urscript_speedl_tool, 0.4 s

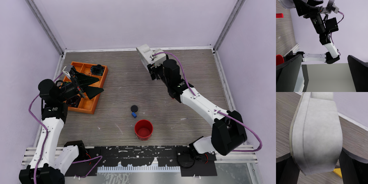R 68 714 552, -37 28 89, 88 -20 43, 63. L -198 608 383, 85 -1 53, 2 -100 -5, 90. Camera 952, -3 87 49, 100 4 0

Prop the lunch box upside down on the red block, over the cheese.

speedl(in_tool([-0.041, 0.033, -0.020, -0.13, -0.26, -0.62]), a=5) # right
rq_move(193) # right
speedl(in_tool([0.000, 0.003, 0.000, 0.00, 0.01, 0.01]), a=5) # left
rq_move(0) # left
